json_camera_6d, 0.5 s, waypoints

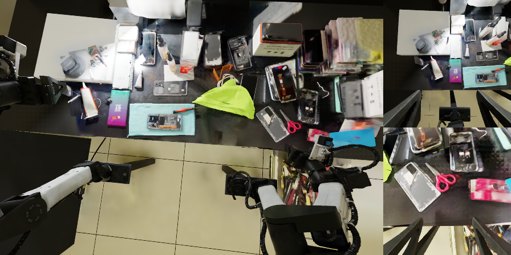R 436 85 682, 8 -54 84, 98 18 1, 85. L -407 -117 472, 7 -37 93, 100 7 -5, 94. Camera 759, -4 -13 -99
{"right": {"position": [0.436, 0.085, 0.682], "rotation": [0.155, -0.824, -0.544, 0.984, 0.176, 0.015], "gripper": 0.085}, "left": {"position": [-0.407, -0.117, 0.472], "rotation": [0.046, -0.927, -0.372, 0.996, 0.071, -0.052], "gripper": 0.094}}

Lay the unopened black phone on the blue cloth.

{"right": {"position": [0.373, -0.049, 0.685], "rotation": [0.144, -0.791, -0.595, 0.973, 0.224, -0.063], "gripper": 0.085}, "left": {"position": [-0.407, -0.117, 0.472], "rotation": [0.047, -0.927, -0.372, 0.996, 0.071, -0.052], "gripper": 0.094}}
